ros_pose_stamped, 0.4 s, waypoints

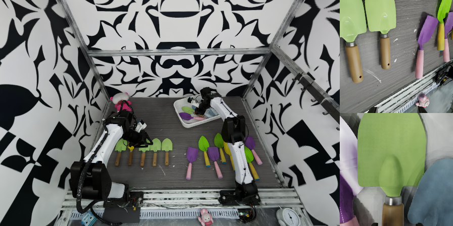R 566 -150 46, 32 25 -92, 85 -51 16, 35. L 236 177 172, -1 -64 -77, 0 -77 64, 37. Camera -120 64 884, 63 -1 -78, -1 -100 0
right_pose: {position: {x: 0.5656, y: -0.1500, z: 0.0462}, orientation: {x: -0.844, y: -0.496, z: -0.203, w: 0.026}}
right_gripper: {position: 0.0349}
left_pose: {position: {x: 0.2360, y: 0.1767, z: 0.1722}, orientation: {x: 0.941, y: -0.001, z: -0.006, w: 0.338}}
left_gripper: {position: 0.0375}

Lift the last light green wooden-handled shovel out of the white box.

right_pose: {position: {x: 0.5616, y: -0.1532, z: 0.0127}, orientation: {x: -0.854, y: -0.488, z: -0.177, w: 0.024}}
right_gripper: {position: 0.0359}
left_pose: {position: {x: 0.2365, y: 0.1770, z: 0.1716}, orientation: {x: 0.942, y: -0.001, z: -0.006, w: 0.337}}
left_gripper: {position: 0.0376}
